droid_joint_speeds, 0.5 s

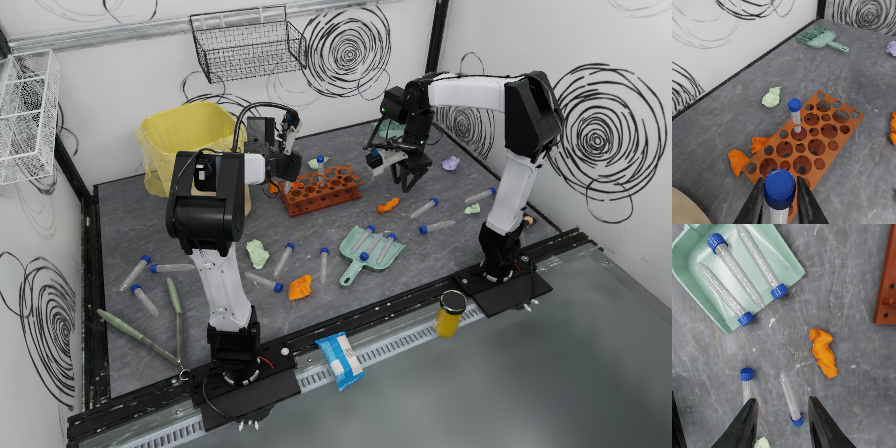R joints 18 92 74 -72 -11 -71, 259 -190 131, -5 18 -98, 100 -1 -5, 35. L joints -27 94 59 3 14 16, 401 48 177, 62 -60 -50, -73 -67 -12, 20. Camera -439 297 792, 66 -29 -69, -40 -92 0

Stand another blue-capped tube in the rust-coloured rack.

[0.27, -0.13, -0.30, -0.01, 0.40, 0.31, 0.62, -0.01, 0.33, 0.04, 0.65, 0.04, -0.20, 0.94]
